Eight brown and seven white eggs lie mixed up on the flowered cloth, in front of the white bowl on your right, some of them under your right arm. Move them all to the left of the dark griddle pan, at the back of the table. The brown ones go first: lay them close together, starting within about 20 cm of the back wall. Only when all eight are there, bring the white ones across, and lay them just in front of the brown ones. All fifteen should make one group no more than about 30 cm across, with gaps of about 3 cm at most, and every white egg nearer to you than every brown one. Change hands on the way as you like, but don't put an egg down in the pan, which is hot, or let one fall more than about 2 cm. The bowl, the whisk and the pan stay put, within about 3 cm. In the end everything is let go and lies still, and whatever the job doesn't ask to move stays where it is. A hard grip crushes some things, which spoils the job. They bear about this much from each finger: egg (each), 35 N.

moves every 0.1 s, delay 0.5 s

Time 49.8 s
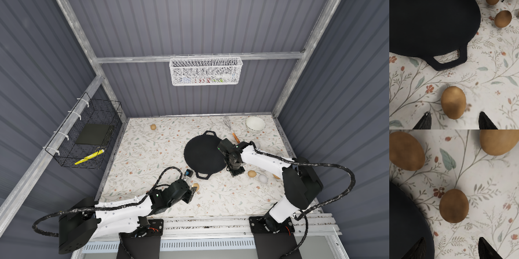C550 R552704353512599509537504407054 L499696328550565557581488443050

R501499504 L491511495500497503500
R500499503502499502500 L489511497500496504500
R499499503502499502500 L489512498500497504500
R499499503502499502500 L489512498500497504500
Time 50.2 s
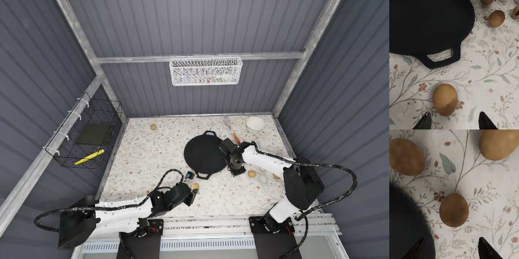C550 R554704353512599510536505407054 L501695325551564558581487443050

R499499503502499502500 L489512498500497504500
R500499502 L489511498500497504500
L490510498500498503500
L493506499
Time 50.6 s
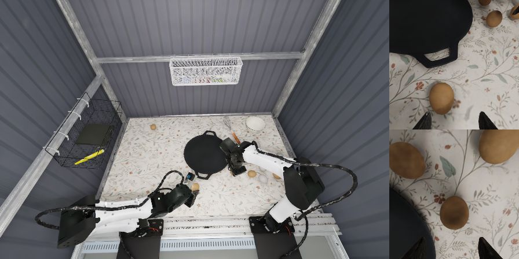C550 R554704354512599510536505407054 L502695324551563558581487443050

L496503500
hold
hold
hold
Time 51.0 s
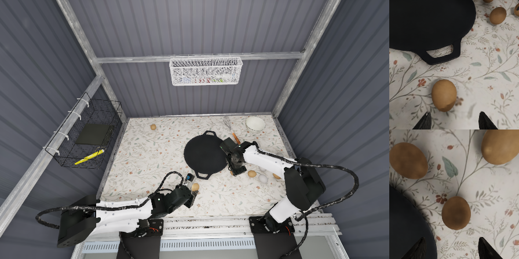C550 R554704354511599511537506407054 L501697323550564559582488444050

hold
hold
hold
R501508501498501498500 L503508504498499504504
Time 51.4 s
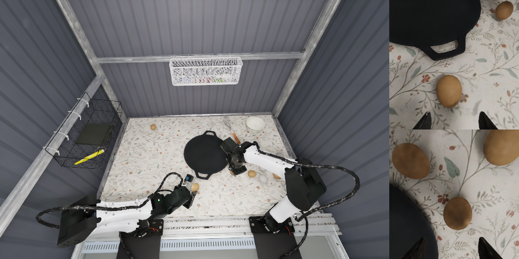C550 R554703354510599512537507407054 L499699323547565559583490445050

R502515502495502497500 L505515509496498507500
R503525502492503495500 L509523515495496511500
R504532503490504493500 L515519521495495510500
R502528504491504494500 L520513522496495507500
R501522506493504496500 L520511522497495506500
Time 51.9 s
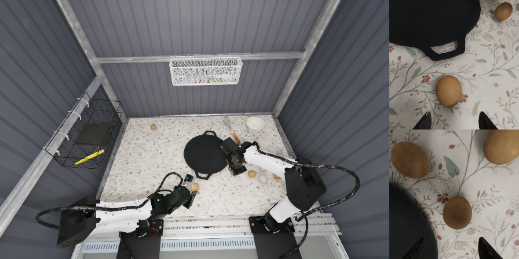C550 R554704354510599512537507407054 L499699323547565559583490445051

R499513507497503498500 L516507517498496504500
R499509506498503498500 L512504514498497502500
R498505505 L508499510
R498503504 L505498507
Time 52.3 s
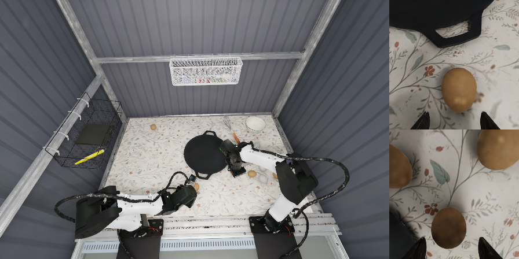C550 R556711353516599502536496407054 L499709326534576556586500448053

R498502504 L505498504
R498501504 L505499504
R498501504500502499495 L505499504500499500495
R498501504500502499495 L505499504500499500495
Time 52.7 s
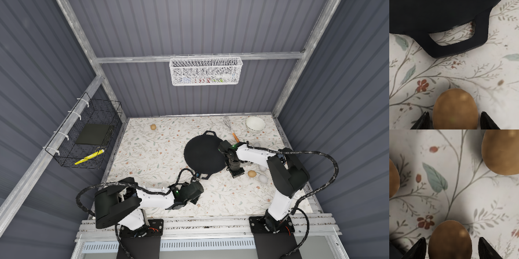C550 R557716354518598498534492406054 L503713330527579554587504451053

R499501503499502499494 L504498503500499500494
R500501501499501499494 L501499502500499500494
R501500499499500499494 L499500501500499500494
R502500498499500499494 L498501500500500500494
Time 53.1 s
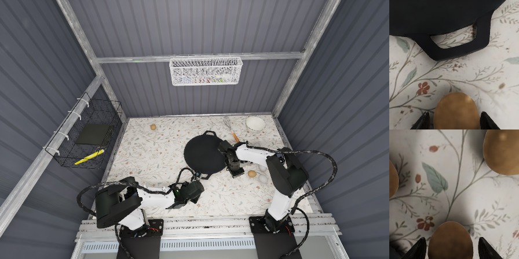C550 R557716354518598498534492406053 L503713331527579555587504451053

R502500498499500499494 L499501500500500500494
R501500498500500499494 L499501500500500500494
R501500499500500500494 L499501499500500500495
R501500499500500500495 L499501500500500500495
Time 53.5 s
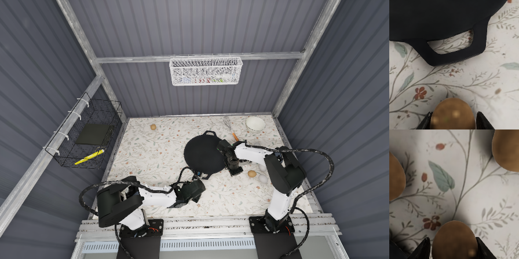C550 R556717356518598498533492406046 L505712332527579555588503452045

R501500499500500500495 L499501500500500500507
R501494499500500500507 L499489500
R501489499 L498478501
R500481500 L494469509500499500500
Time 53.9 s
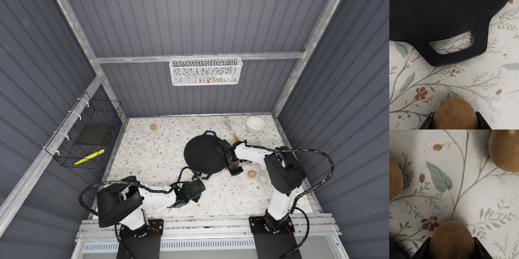C550 R556717355519598497532491406041 L504712332527579555588503452041

R499473502 L493461519501498499500
R498468502502497501500 L488468528500498499500
R498466500503495501500 L484480530499499500500
R494468497502493501500 L482490530499500501500
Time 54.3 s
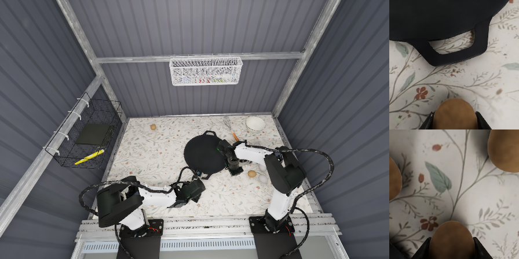C550 R556717355519598497532490406041 L504712332526580555588504452041

R490470495502491501500 L484493531500501500500
R484475493502489501500 L489492533501501498500
R479480491502488501500 L491492536501501498500
R476485490502488501500 L493491539502502497500
